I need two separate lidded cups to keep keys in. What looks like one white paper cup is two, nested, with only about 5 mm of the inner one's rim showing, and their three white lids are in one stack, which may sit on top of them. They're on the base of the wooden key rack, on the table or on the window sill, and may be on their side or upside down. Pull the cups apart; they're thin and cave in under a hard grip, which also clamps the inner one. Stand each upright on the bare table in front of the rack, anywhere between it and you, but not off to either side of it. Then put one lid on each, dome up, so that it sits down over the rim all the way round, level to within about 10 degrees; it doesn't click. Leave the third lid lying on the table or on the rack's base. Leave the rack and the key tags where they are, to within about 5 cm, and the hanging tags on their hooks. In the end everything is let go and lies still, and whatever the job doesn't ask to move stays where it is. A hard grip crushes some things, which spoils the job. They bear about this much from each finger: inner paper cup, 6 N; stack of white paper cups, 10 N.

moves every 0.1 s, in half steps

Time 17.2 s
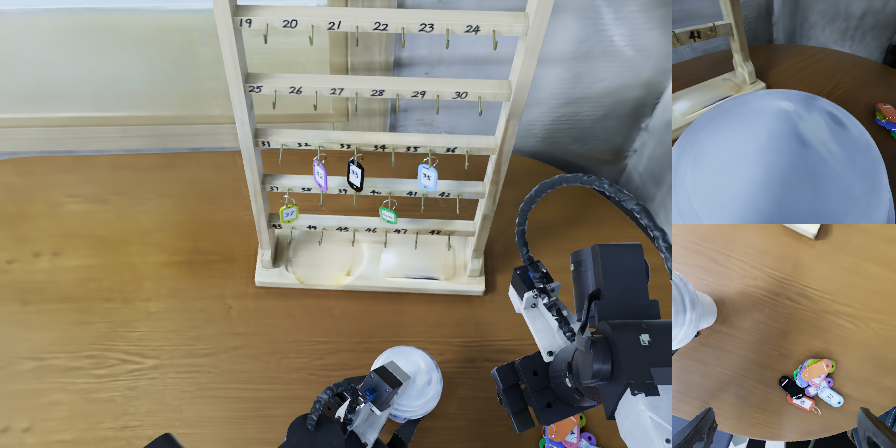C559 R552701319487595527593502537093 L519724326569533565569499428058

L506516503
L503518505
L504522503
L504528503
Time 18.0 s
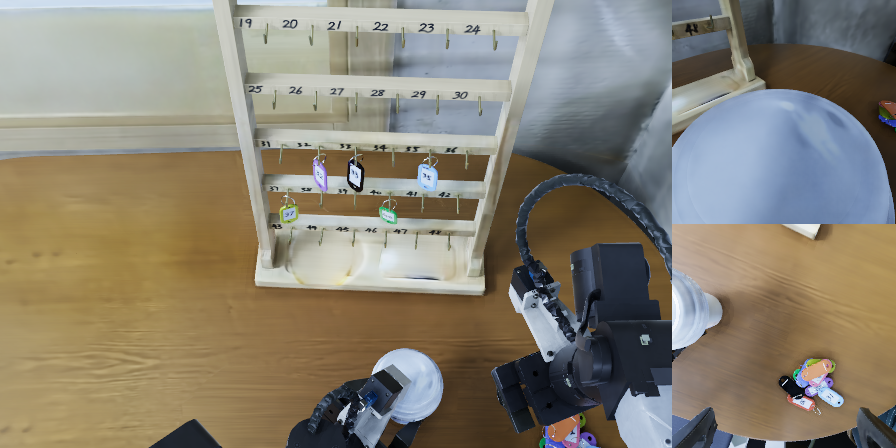C559 R552701319487595527593502537093 L519727326569531566569499428058

L502512502
L502512500
L502510500
L500504500
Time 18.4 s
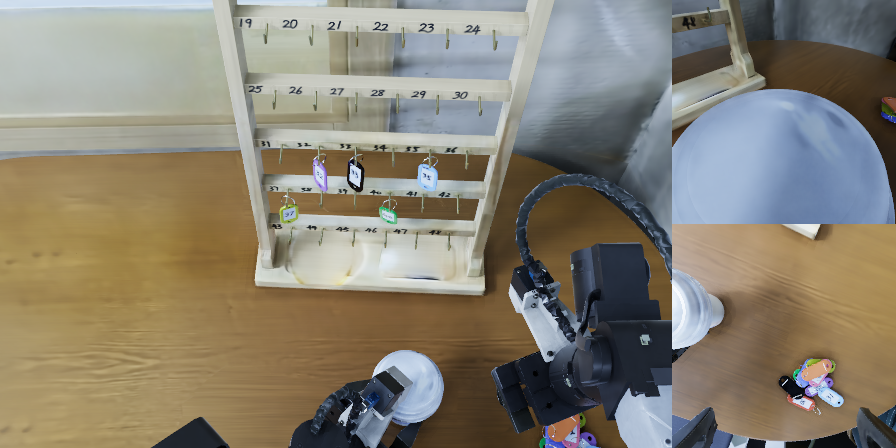C559 R552701319487595527593502537093 L519728326568532566570499428058

hold
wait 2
L500508500
L500516500
L500522500
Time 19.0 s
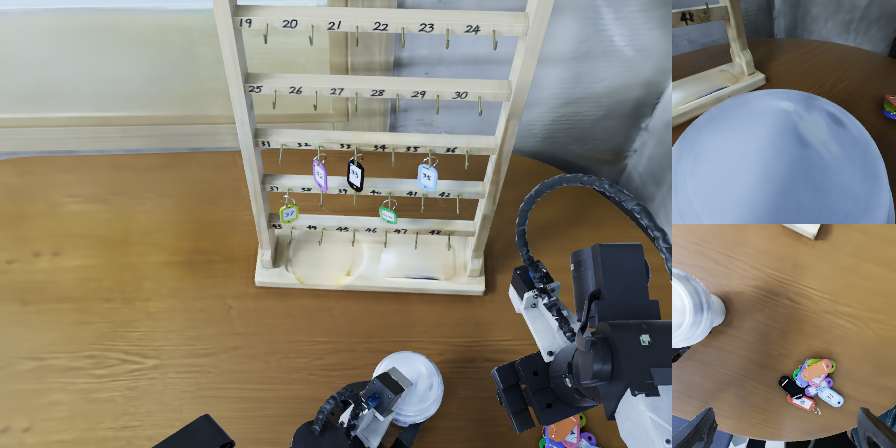C559 R552701319487595527593502537093 L519730327568532566570499428058

L500524500
L498518500
L496516497
L495516495495502503536
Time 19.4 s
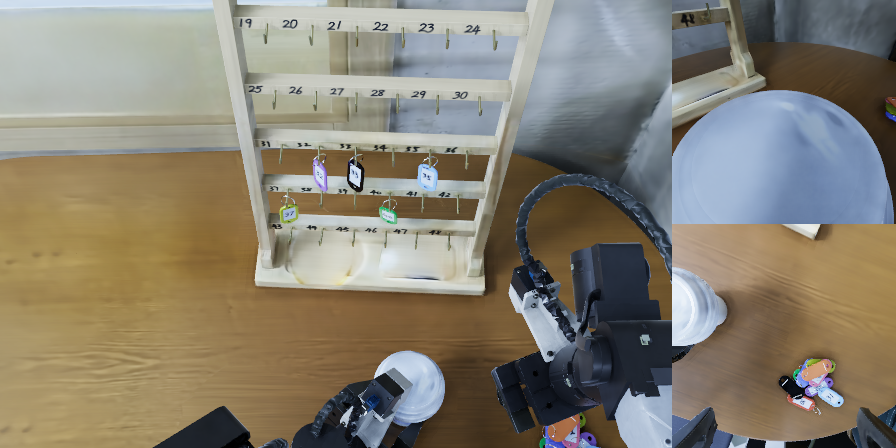C559 R552701319487595527593502537093 L520730327568530567570499428065

L495516495495502503536
L497516495495502503520
L497516493495502503500
L497512493
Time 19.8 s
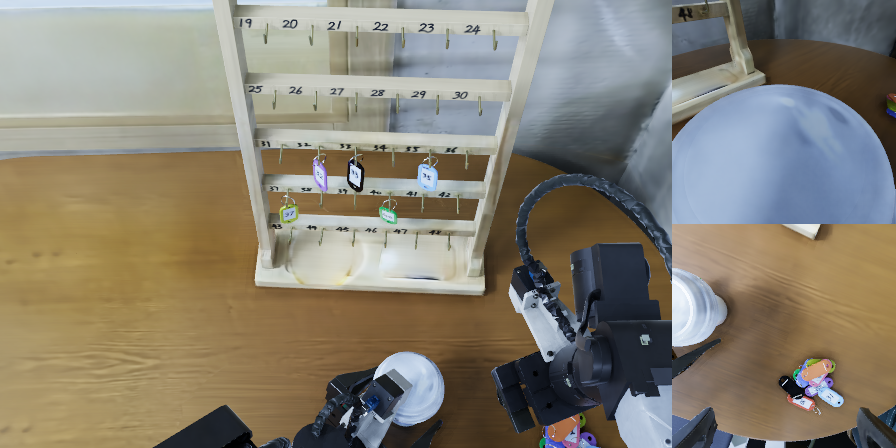C559 R552701319487595527593502537093 L520731327568531566570499428093

L497508495
L499508496
L499508496
L480496474
L458484457
L444466444
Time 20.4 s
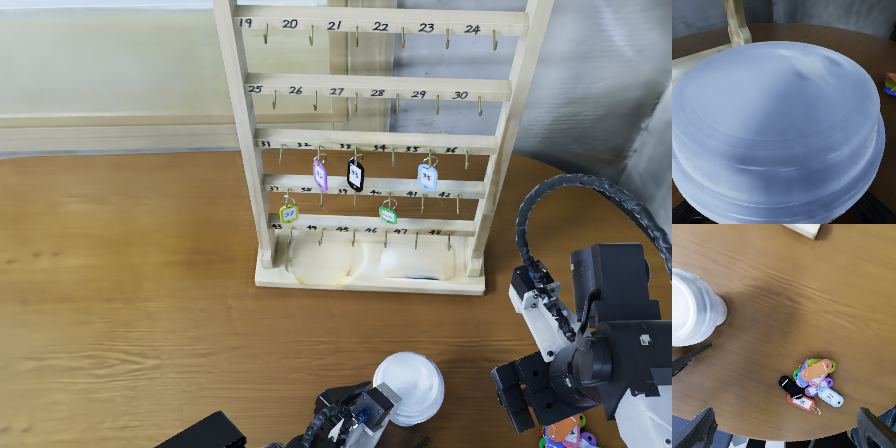C559 R552701319487595527593502537093 L515734322567536565570499428093

L463450464505502495500
L462446471500500498500
L452458470493496505500
L440468468486494512500
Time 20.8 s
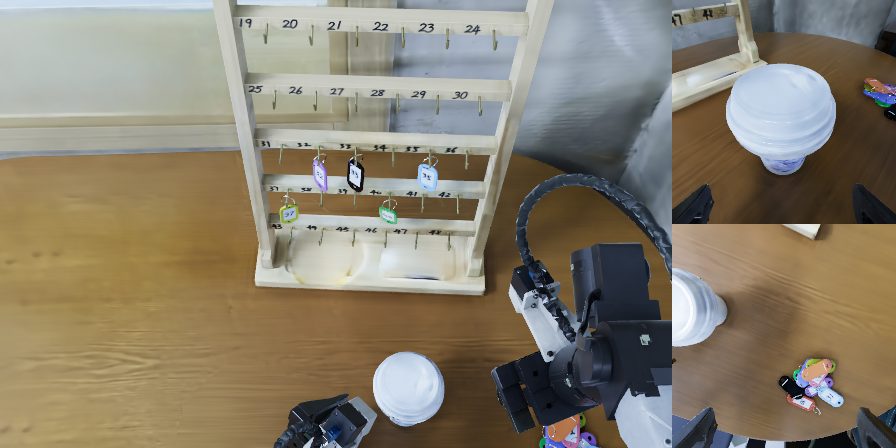C559 R552701319487595527593502537093 L508724316568534565570498428093

L442482472479492515500
L441508476472492522500
L437526474465492527500
R471496505494498497500 L439530474463492528500
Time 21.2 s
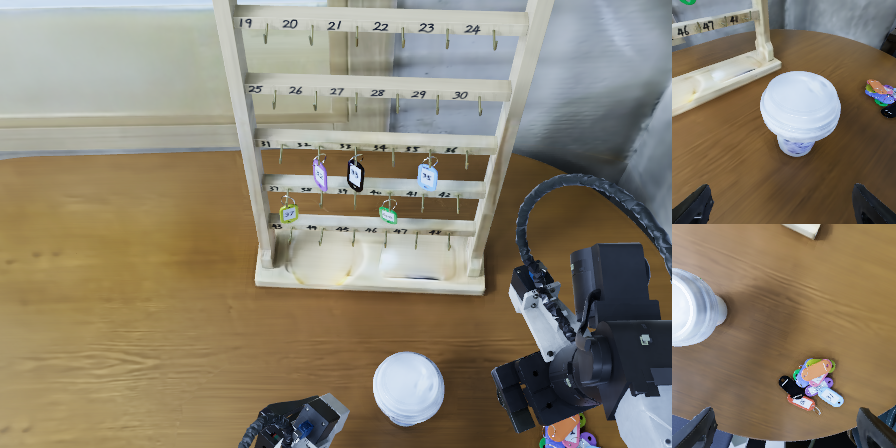C559 R552701319487595527593502537093 L501719314564540566573497431093

R442490509487494494500 L447522477465494527500
R433486513485494491500 L458512483470494521500
R434494520481498491500 L458504487470494521500
R437510514480502489500 L455498491470494521500
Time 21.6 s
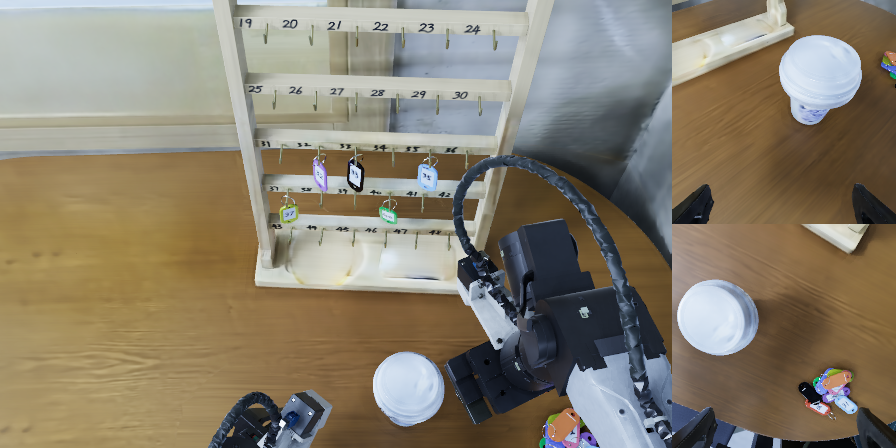C559 R539699321488597520590502544093 L493721312555557561576495435093

R441516511480504489500 L457492493472494520500
R440524510478504488500 L454486495472494522500
R439526514480504489500 L452486494470496523500
R443526515482502489500 L454482495472496522500
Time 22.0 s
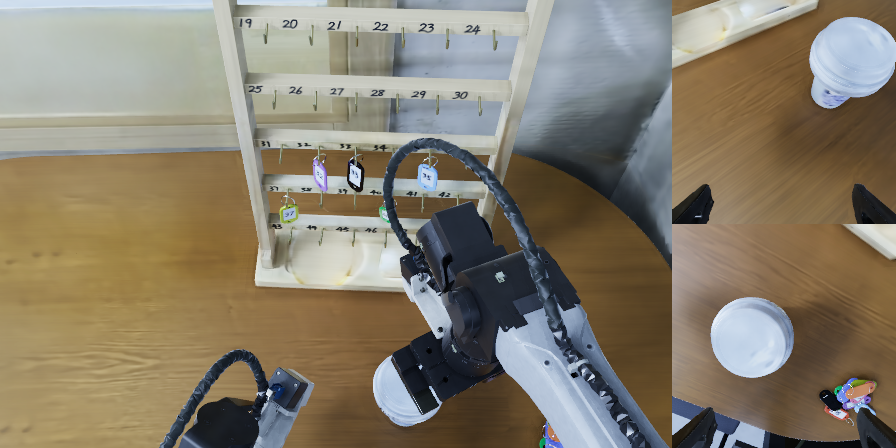C559 R527703323492599510588502547093 L486718313546570555581493441093

R443538513482502489500 L454480495470496523500
R445546511482502489500 L451484490468496525500
R451546512484502489500 L453486490468496523500
R470532509489502492500 L448480496466496525500
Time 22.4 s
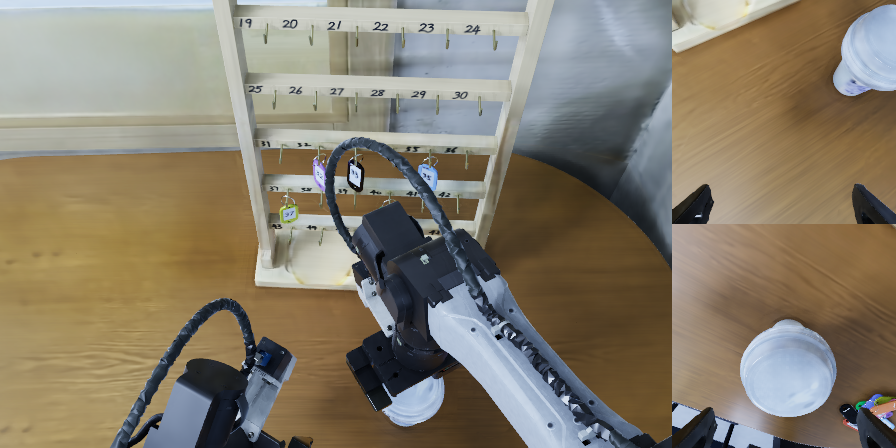C559 R517710324496600501587503549093 L479715315536581546584493447093

R491514507495504493500 L445478499461494528500
R503502507499504496500 L448472510461494530500
R503500507 L456474509463496528500
R503500507 L461480506468496525500
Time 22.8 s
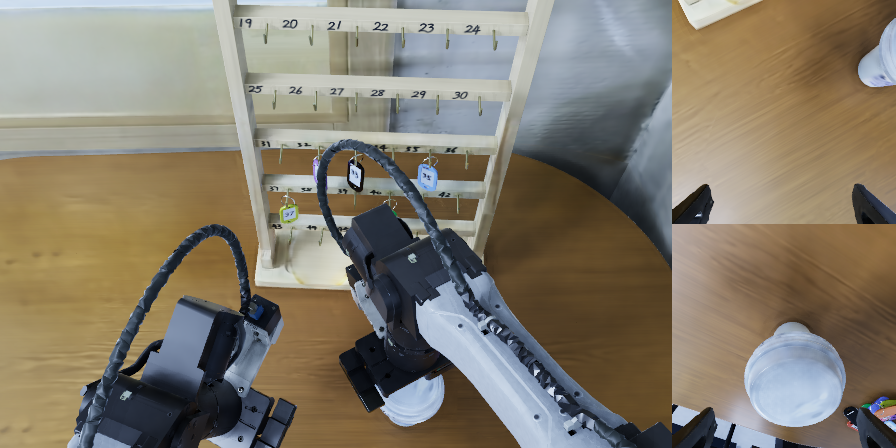C559 R516711324497600500588503548093 L474711319525592531587493452093

R503500507 L464484500472496524500
R503502505 L468484499478498521500
R504506501 L471484501483498517500
R504506499 L473484502485498516500
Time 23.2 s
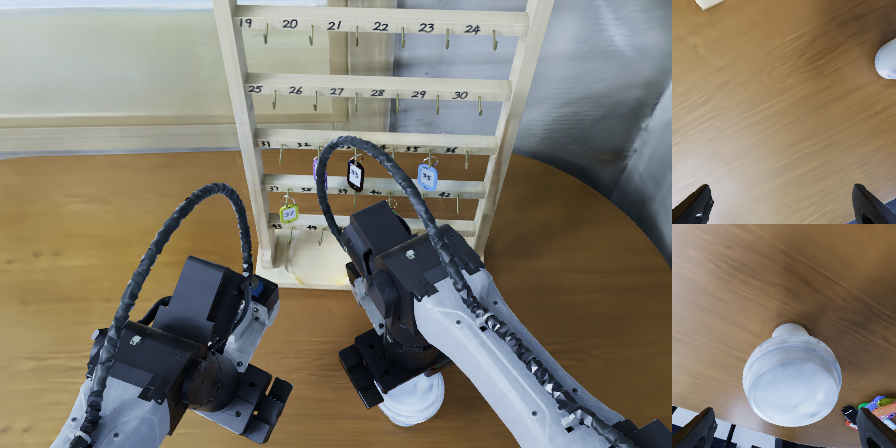C559 R517711325498600500588502548093 L471710321517596521589494454093

L475484504488498514500
L477484504490498514500
L477482504490498514500
L479484503492500513500
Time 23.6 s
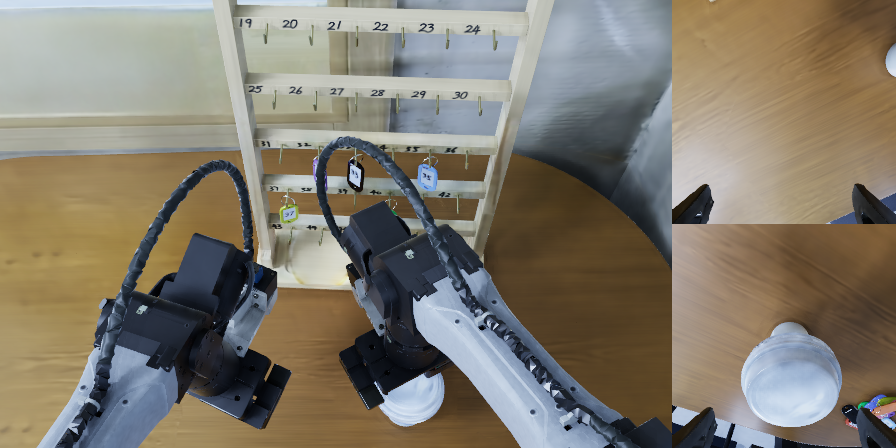C559 R517711325499600499588502547093 L470709323513598516590495456093

L480486499494500509500
L483488493497500508500
L485488493499500506500
L487488496499502506500
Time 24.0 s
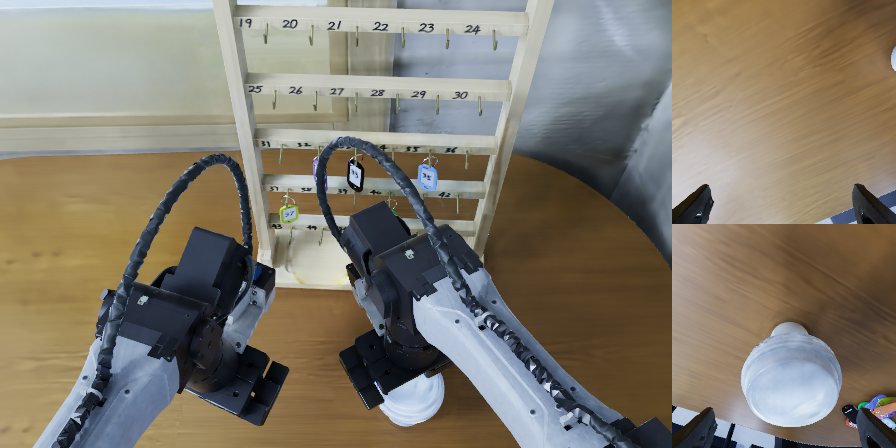C559 R517711325499600499588502547093 L469709323511598514590496457093

L488488498
L490488498
L492492499
L494496497
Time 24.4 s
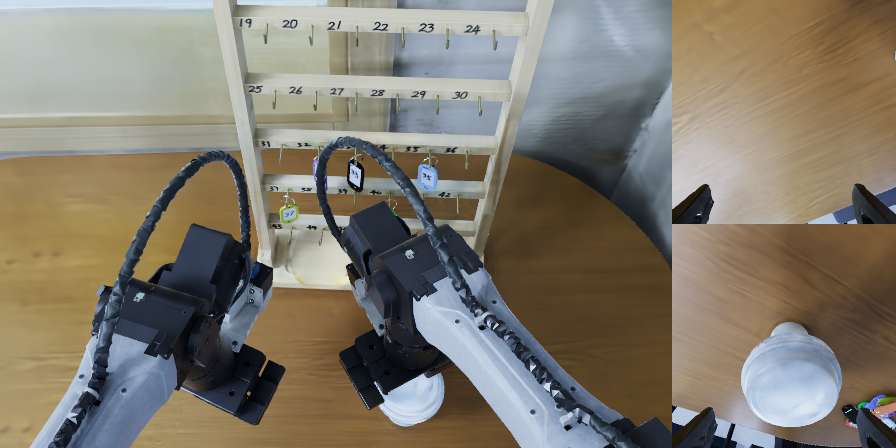C559 R517711325499600499588502547093 L468708323509599513590497456093

hold
hold
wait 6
R502516502
R506528503
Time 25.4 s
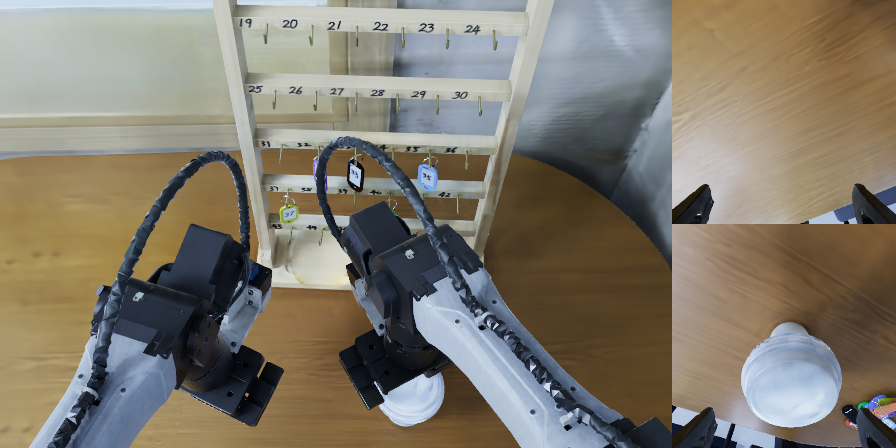C559 R517711325498600500588501547093 L468708323509599513590498456093

R506538503498500502500
R508542499
R508534503
R504528503
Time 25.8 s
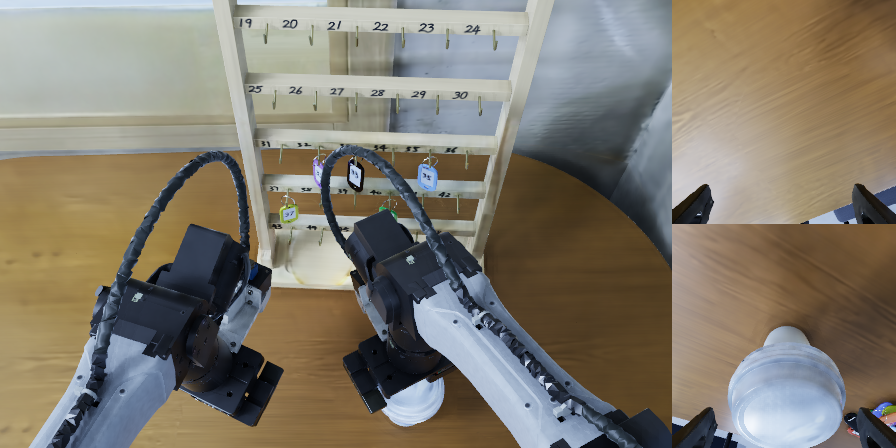C559 R518716325499600499588502547093 L468708323509599513590498456093

R502526502
R500528500
R502530498
R502530498
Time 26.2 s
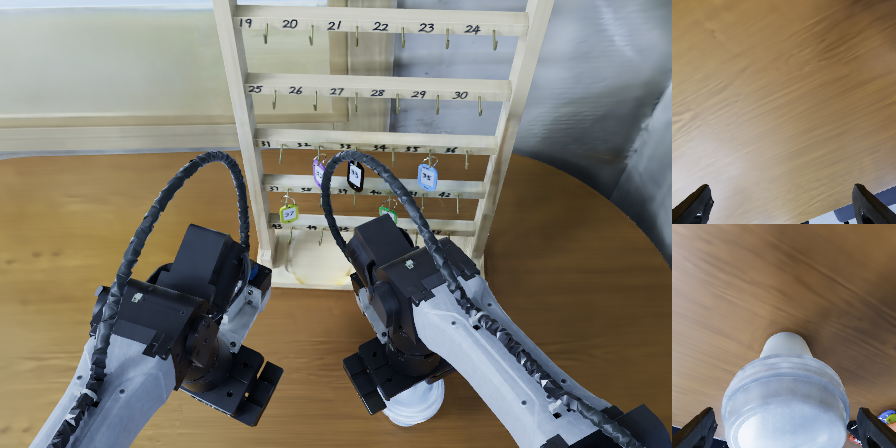C559 R518718325499600499588502547093 L468708323509599513590498456093

R502524498
R502516498
R502512498
R503512496
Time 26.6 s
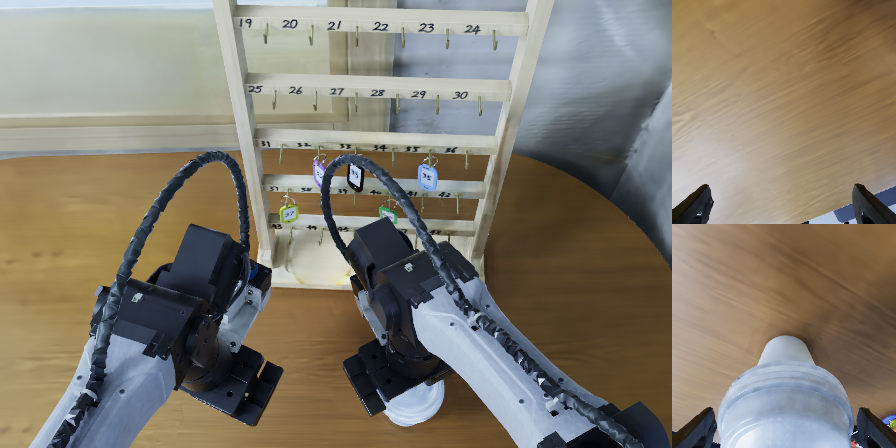C559 R518720326499600500588502547093 L468708323509599513590498456093

R503510496
R503510494
R503508496
R500506498
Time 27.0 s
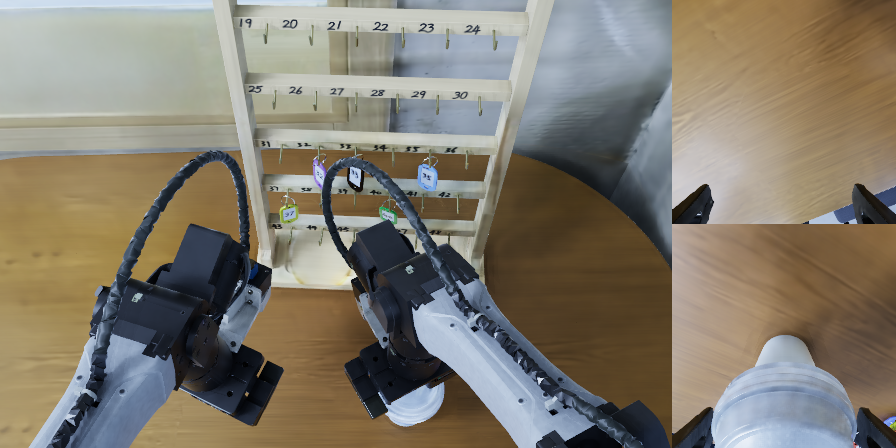C559 R518721325499600499588502547093 L468708323509599514590498456093

hold
hold
hold
hold
hold
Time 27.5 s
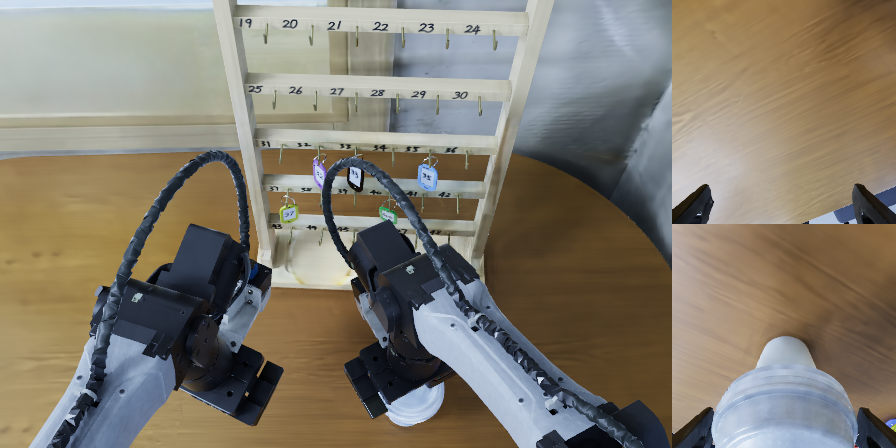C559 R518721325498600499588502548093 L468708323509599514590498456093

R500500498498500500482
R500500498498500500482
R500500498500500500490
hold
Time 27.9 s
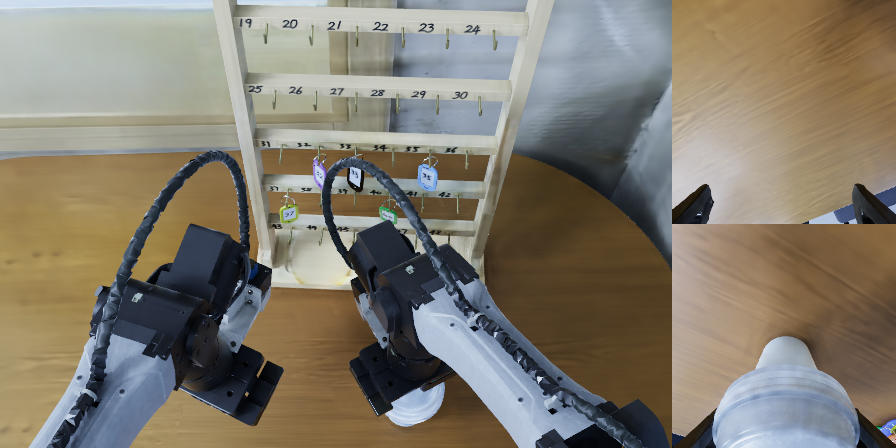C559 R518721325498600499588502548080 L468708323509599514590498456093

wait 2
R500500498500500500506
R500500498
R502500498
R502500498
R500488498
R500476500
R502444500
R502410500
R499418504
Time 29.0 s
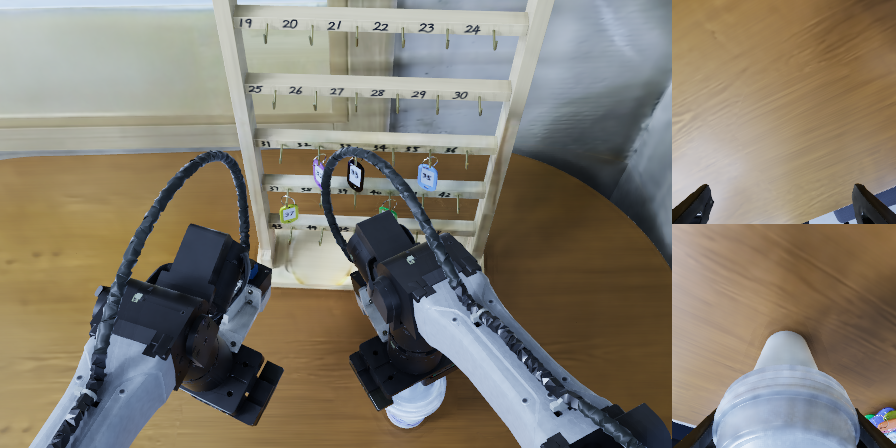C559 R518715326498600498588502547080 L468708323509599514590498456093

R502442500
R506470491
R505476493
R502476500
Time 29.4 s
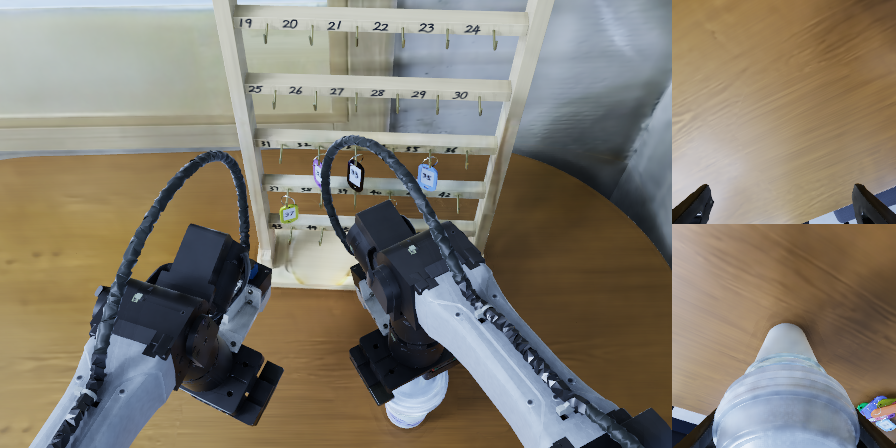C559 R518713325499600497588502547080 L468708323509599514590498456093

R500476502
R499478504
R497480506
R497486504
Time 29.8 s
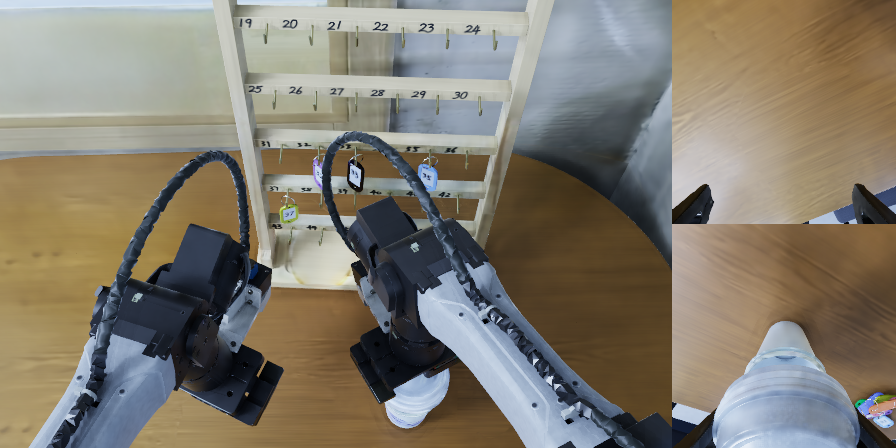C559 R518711325499600498588502547080 L468708323509599514590498456093

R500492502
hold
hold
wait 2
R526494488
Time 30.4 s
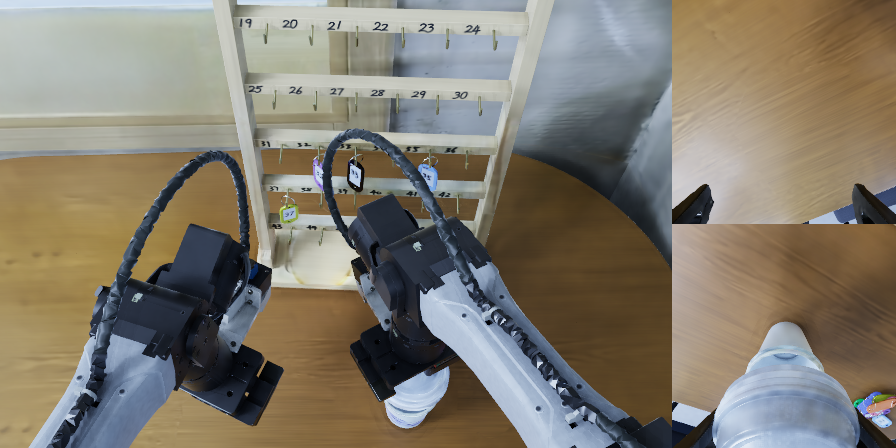C559 R518710325498600499588502548080 L468708323509599514590498456093

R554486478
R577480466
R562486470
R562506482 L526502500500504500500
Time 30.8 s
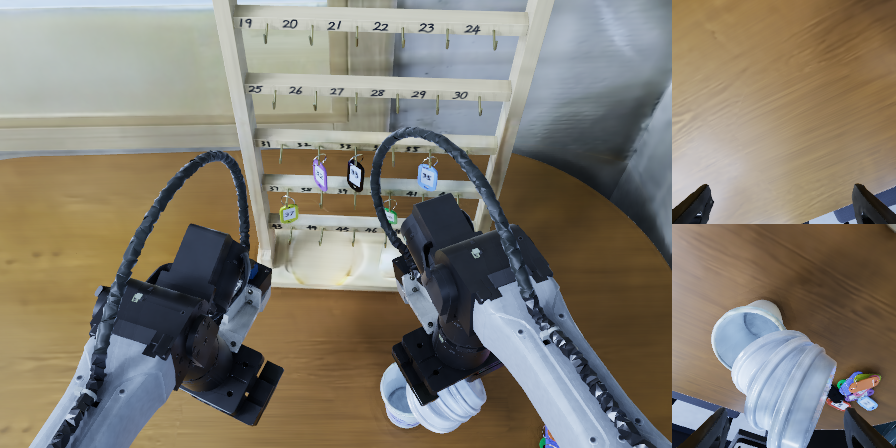C559 R528705323497600501589502545076 L468708323509599514590498456093

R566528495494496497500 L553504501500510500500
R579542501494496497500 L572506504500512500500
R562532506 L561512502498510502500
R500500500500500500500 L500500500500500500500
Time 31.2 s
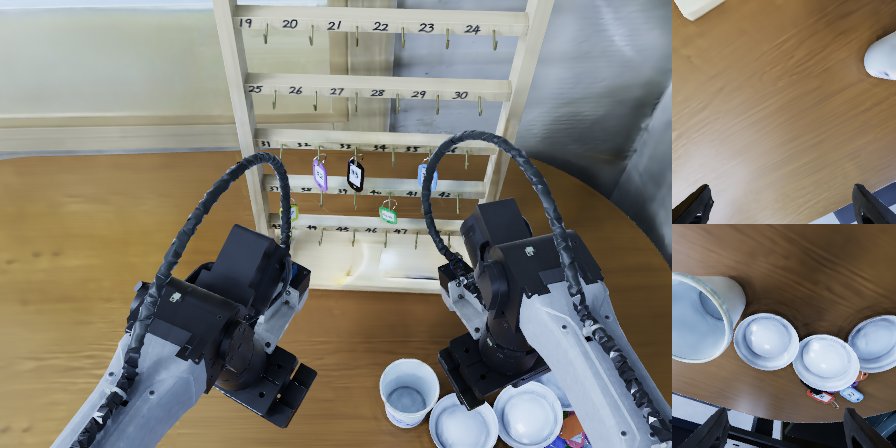C559 R540709322498600497590503543076 L477707323511598514586498449093

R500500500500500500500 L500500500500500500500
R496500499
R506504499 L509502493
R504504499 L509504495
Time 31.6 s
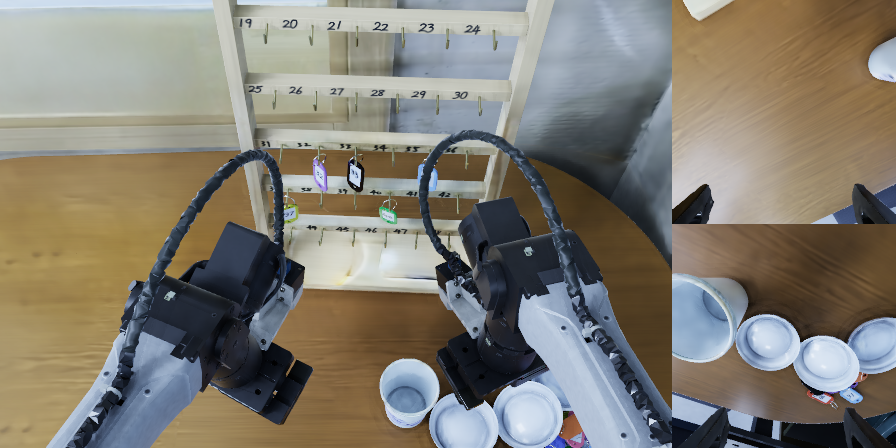C559 R539708322498600498590503544076 L476706324511598515587498451093

R500504498 L507504495
R500504498 L505504495
R505502497503516496518 L505504495
R509500497505530495518 L505504497
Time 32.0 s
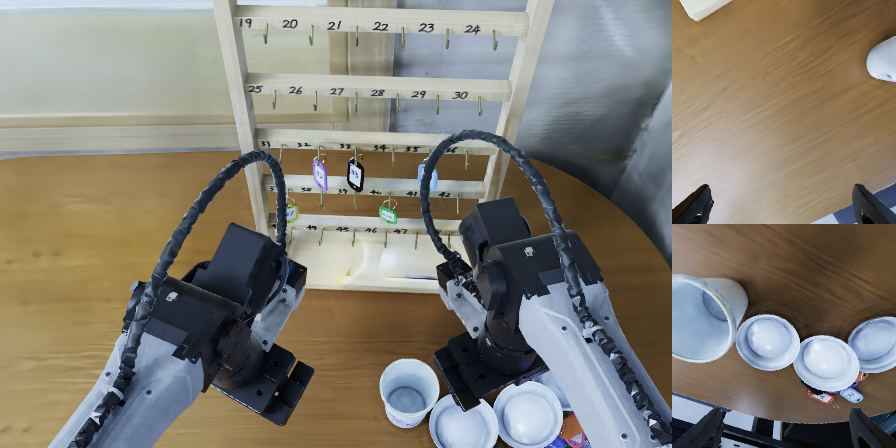C559 R540708321498600498591503542088 L476706323511598515587498450093

R513498496508542491510 L502504498
R514500498510550491500
R516504501512554490500
R518508503512556488500
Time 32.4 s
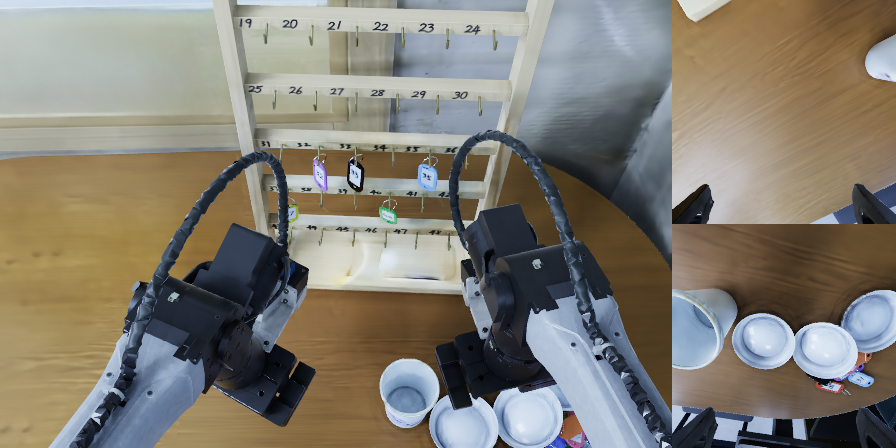C559 R541707320500600502598499521093 L476706323511598515586498450093

R519512505512556488500
R519516505514556486500
R517520505514556486500
R517520507514556486500
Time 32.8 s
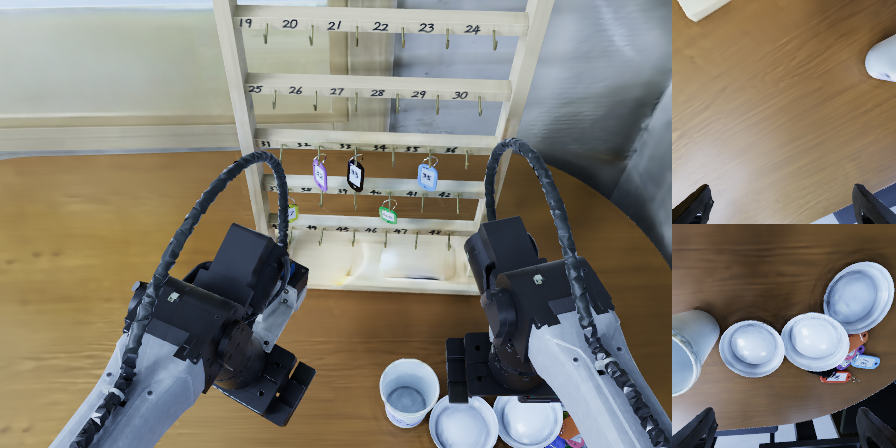C559 R544708319506600506600494495093 L476706323511598515586498450093

R517520509516556486500
R517520509516556486500
R517520507516556486500
R517518509518556487500
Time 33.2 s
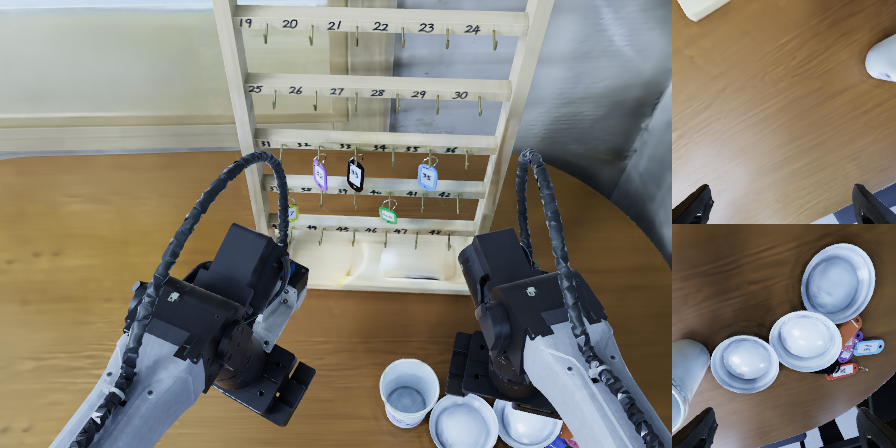C559 R546711319513599508595490470093 L476706323511598515586498450093

R519520509519556485500
R519522507517556485500
R519526507517556485500
R521530508517556485500
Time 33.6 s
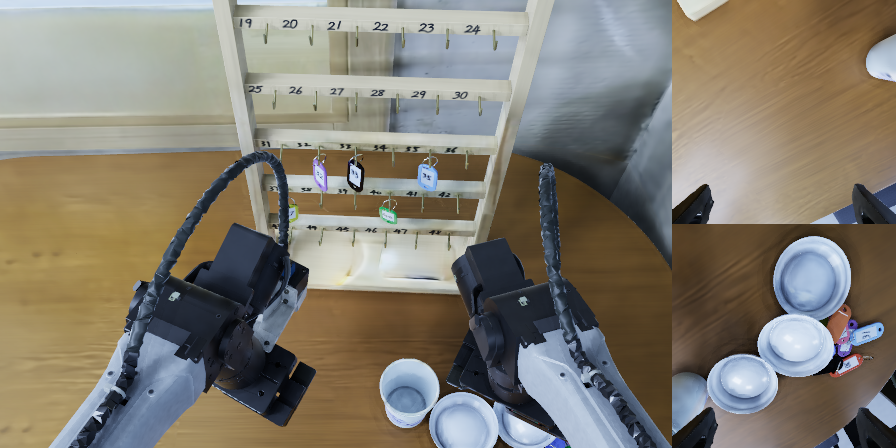C559 R548714319519598510583489446093 L476707323511598515586498450093

R521536506515554484500
R519536505514548486500
R517536507512542486500
R513530506508528487500
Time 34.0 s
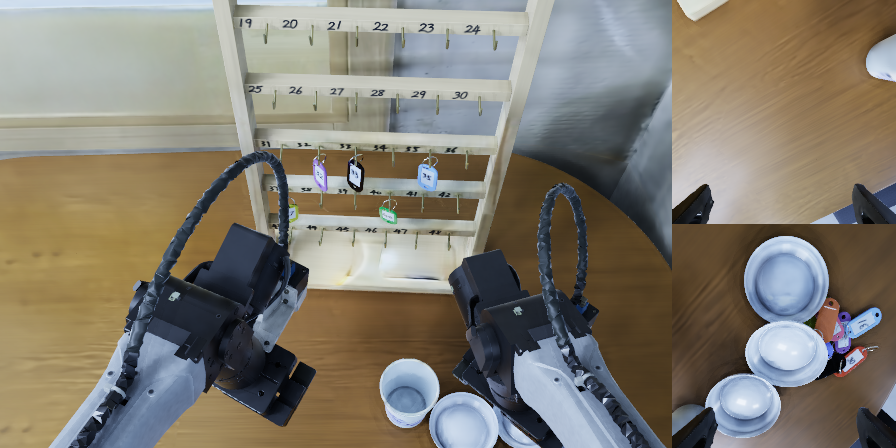C559 R550717318524596510569490429093 L476707323511598515586498450093

R511528508506524487500
R511530506504522487500
R514534502504524487500
R514536500504526487500
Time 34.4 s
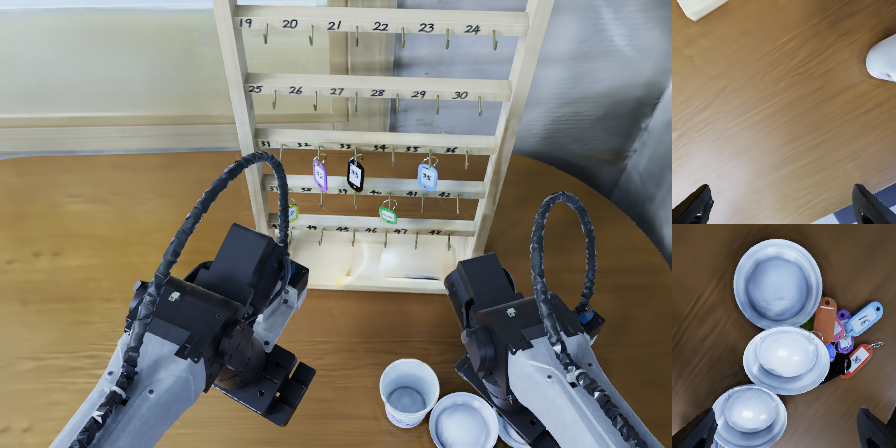C559 R551719318527596510561491421093 L476707323511598515586498450093

R514530502504522487500
R512524504502516488500
R510520504502508490500
R510518502500504490500
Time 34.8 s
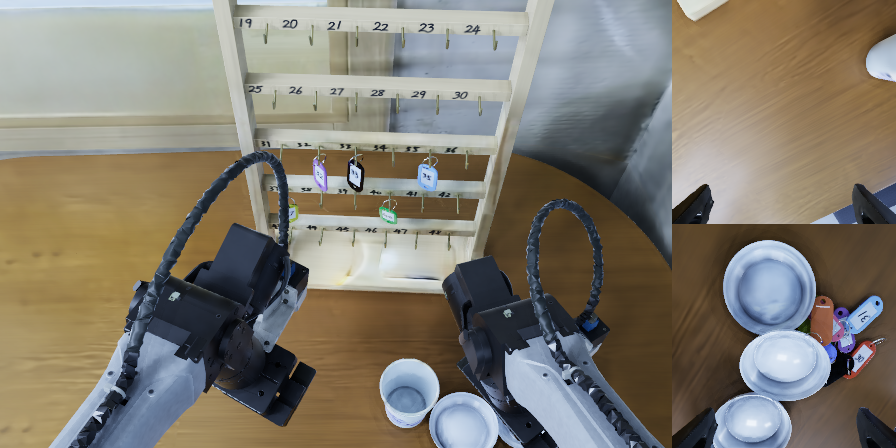C559 R551720319529595510556492417093 L476707323511598515586498450093

R510516502500502490500
R510516500498502489500
R508514499497502491500
R504510501499502494500
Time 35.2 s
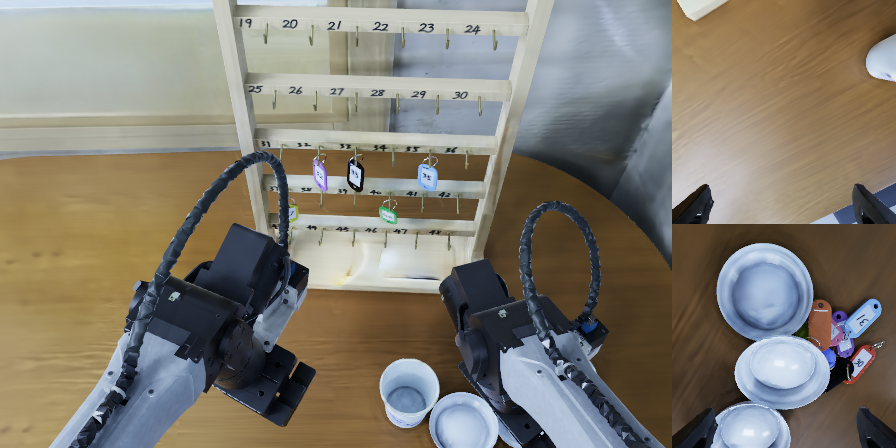C559 R552722319532594509554489417093 L476707323511598515586498450093

R502504500
hold
hold
hold
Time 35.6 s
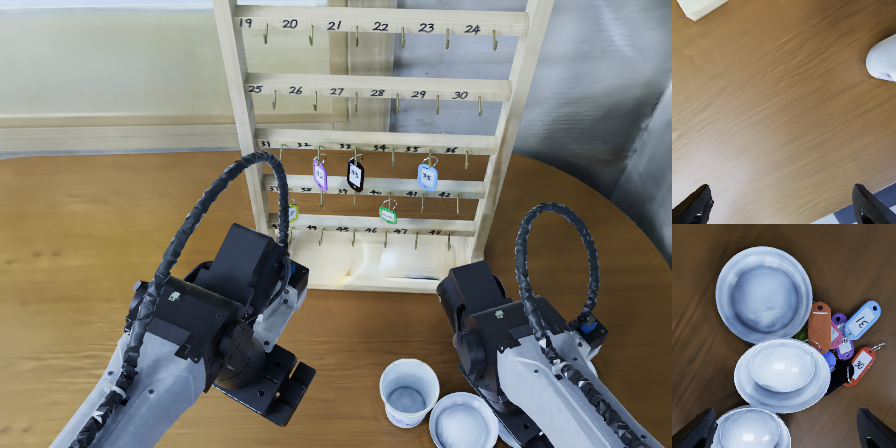C559 R552722319533594509554489416093 L476707323511598515586498450093

hold
R502514500
R506526501500498502500
R506532503
R507530505
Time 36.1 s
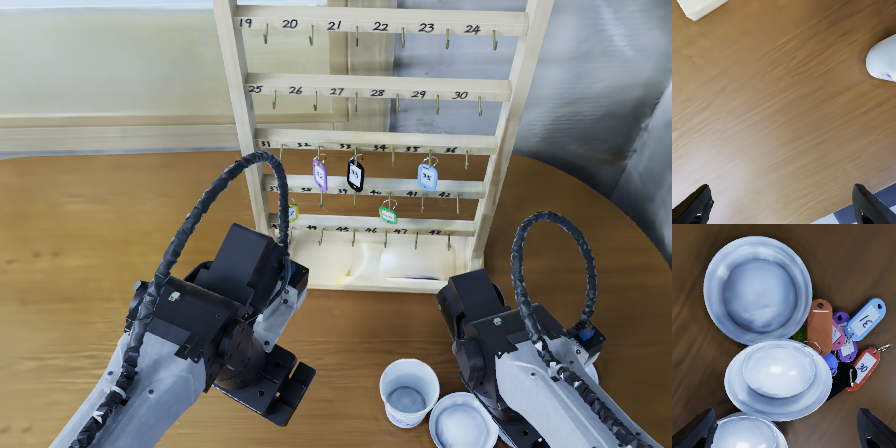C559 R553726318534594509554488417093 L476707323511598515586498450093

R504522511504496503500
R504514511
R505512509
R505512509
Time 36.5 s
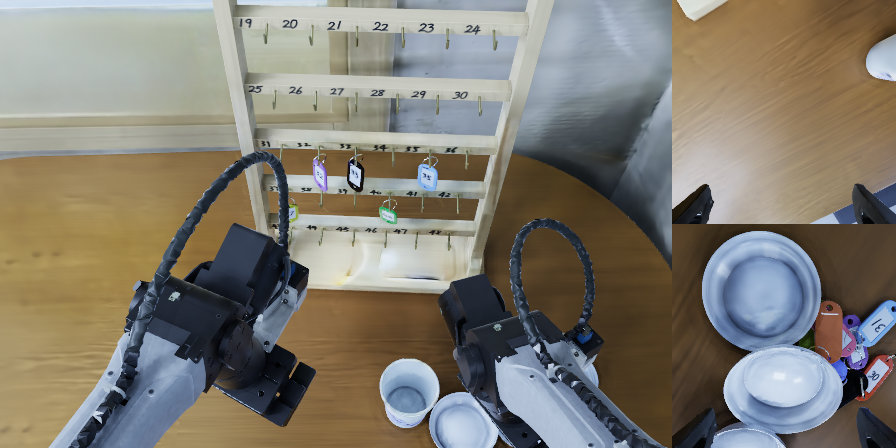C559 R553729319533594510555490417093 L476707323511598515586498450093

R505512505
R507514505
R507514505
R507510505
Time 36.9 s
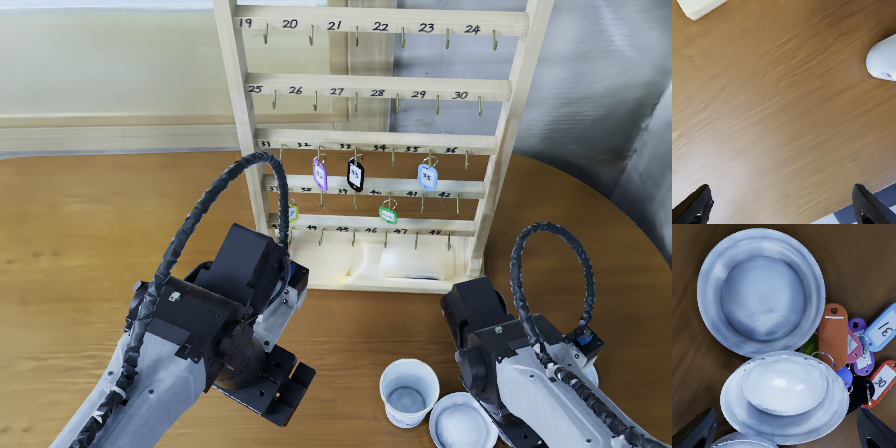C559 R553731319533594511555490417093 L476707323511598515586498450093

R506506503
R504502503
R504502503
R504502503
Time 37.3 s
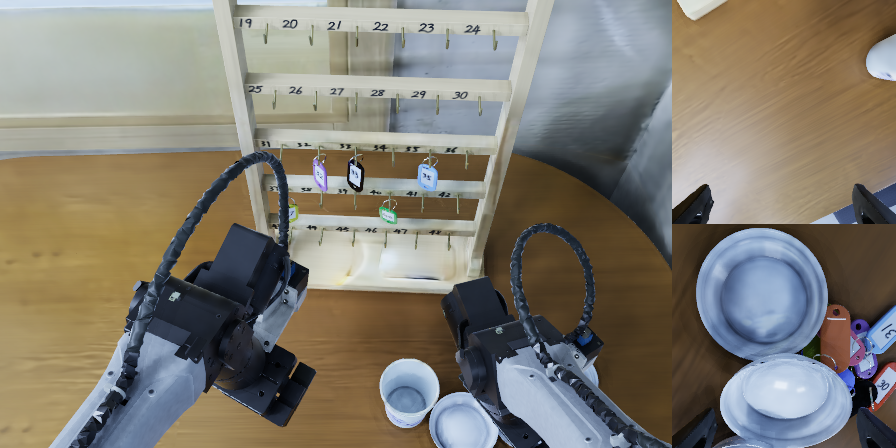C559 R554731319533594511555490417093 L476707323511598515586498450093

R504502501
hold
hold
hold
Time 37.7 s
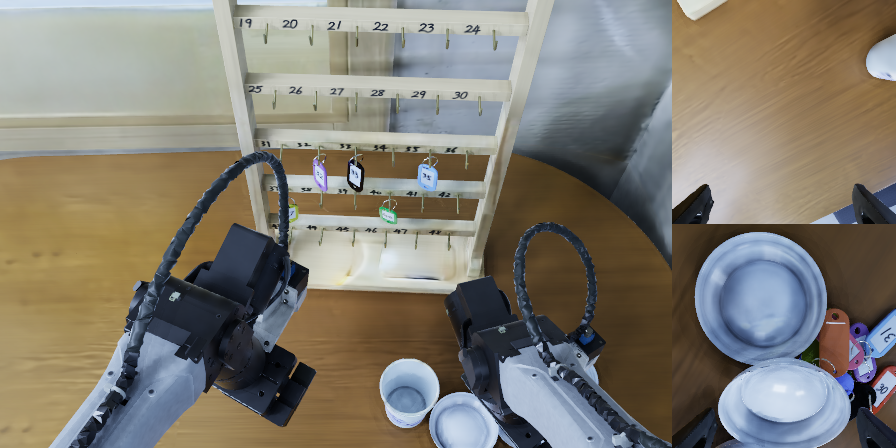C559 R554731319533594511555490417093 L476707323511598515586498450093

hold
hold
R498500500500500502482
R498500500500500502482
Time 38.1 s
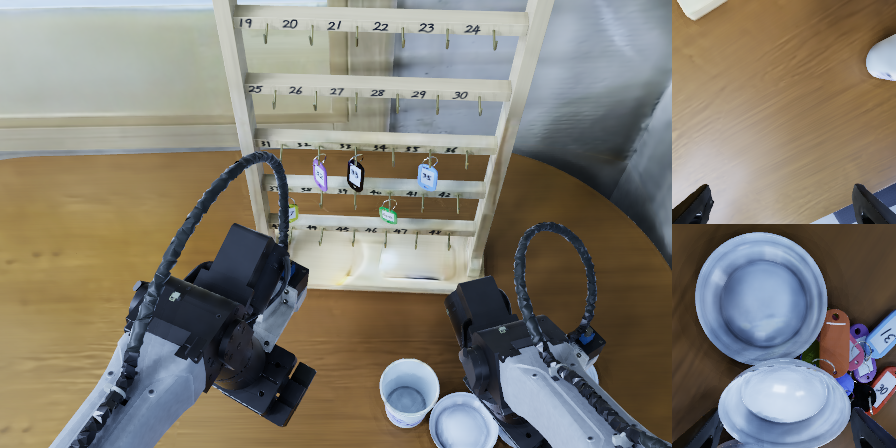C559 R554731319533594511555490417083 L476707323511598515586498450093

R498500500500500502490
hold
hold
hold
R498500500500500500506
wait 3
R506486503
R515472505
R517446509503500505500
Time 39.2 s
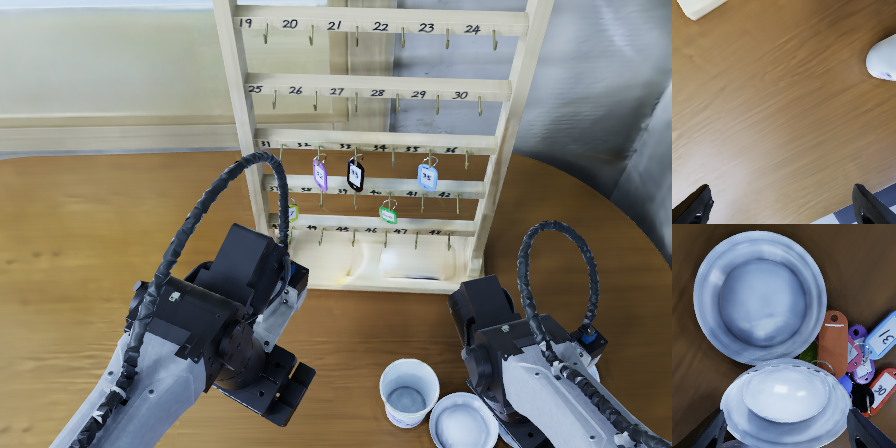C559 R555731319532594510555489417080 L476707323511598515586498450093

R518418513509498510500
R511418522521496520500
R506430525530492529500
R503454521527492531500 L531502499500506500500
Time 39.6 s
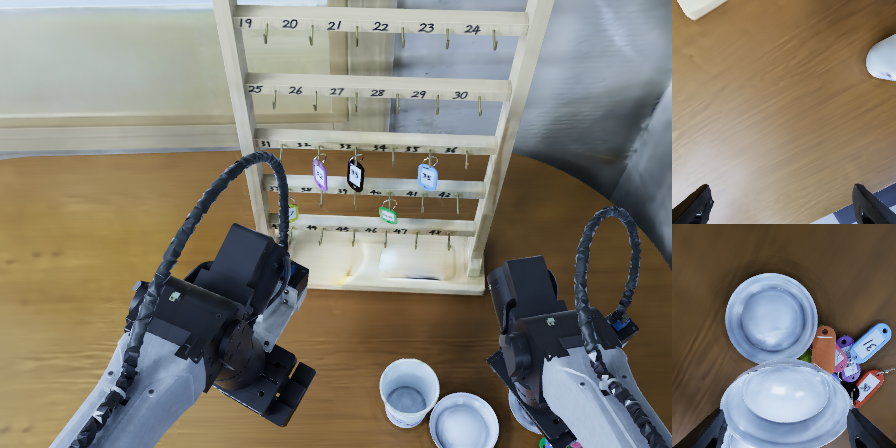C559 R558722322525596516555500416080 L476707323511598515586498450093

R498472522527490531500 L559506500498512502500
R494480523526488529500 L581506501498516502500
R491478529530488529500 L588500508500514500500
R493470533532490530500 L587492510504512501500
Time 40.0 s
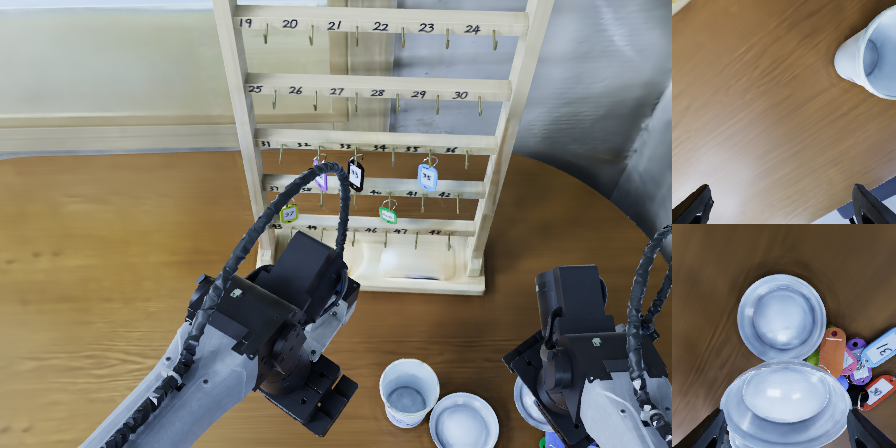C559 R559720322508596526555518418080 L489710322511599510580497440093

R492468535534490528500 L583490512504510501500
R492466535534490528500 L586494510502510500500
R492466535534490528500 L584496508502510502500
R492466535534490528500 L580498507500510502500
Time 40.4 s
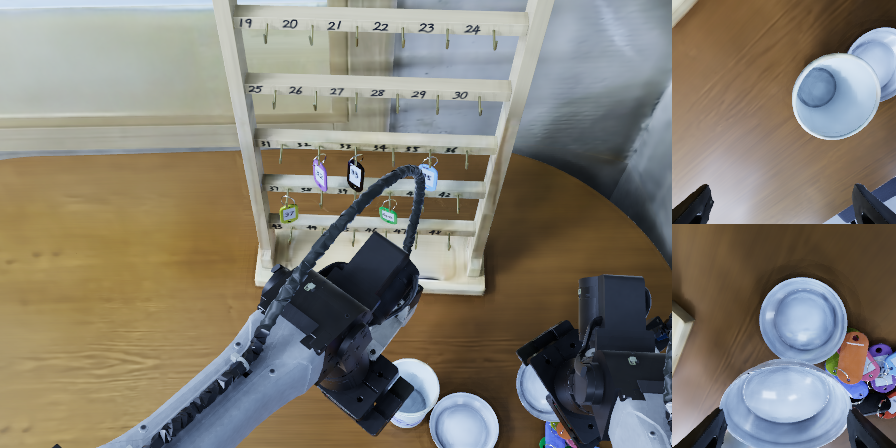C559 R560718324494593537551535422080 L504711322511599509575497434093

R492464535534490526500 L576496504500510502500
R493464533533490524500 L566496505500508502500
R493464533531490519500 L554496503500508502500
R493466531530492517500 L544494501500506502500
